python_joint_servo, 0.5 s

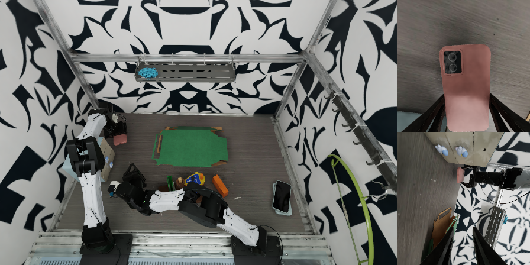R joints 74 136 93 23 54 -83, 290 231 135, 92 32 -21, 14 22 97, 32. L joints 10 143 129 -60 3 -6, 543 391 53, 27 0 -96, 27 -96 8, 75. Camera -114 -63 914, 62 0 -78, 1 -100 1
right.servo_j([1.298, 2.374, 1.625, 0.407, 0.939, -1.451])
right.gripper.move(0.032)
left.servo_j([0.168, 2.495, 2.251, -1.041, 0.053, -0.113])
left.gripper.move(0.075)

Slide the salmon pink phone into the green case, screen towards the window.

left.servo_j([0.109, 2.278, 2.108, -1.038, 0.166, -0.011])
left.gripper.move(0.034)
